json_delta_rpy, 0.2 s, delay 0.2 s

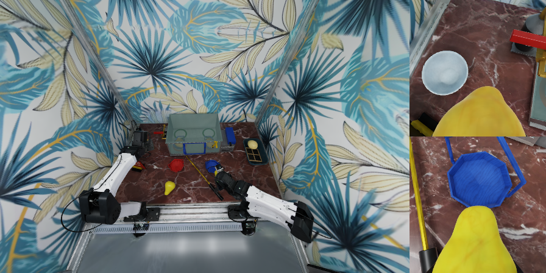R 185 -168 94, 61 18 -77, 38 -92 8, 55. L 374 315 201, 65 22 -73, 31 -95 0, 58. Camera -105 -34 923, 60 -4 -80, -3 -100 3

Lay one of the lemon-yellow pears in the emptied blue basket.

{"right": {"position": {"x": -1.5, "y": 6.3, "z": 0.4}, "rotation": {"roll": 0.7, "pitch": -1.3, "yaw": -3.7}, "grip": 0.16}, "left": {"position": {"x": 14.6, "y": 20.7, "z": -1.8}, "rotation": {"roll": 0.0, "pitch": 0.3, "yaw": -0.6}, "grip": 0.19}}
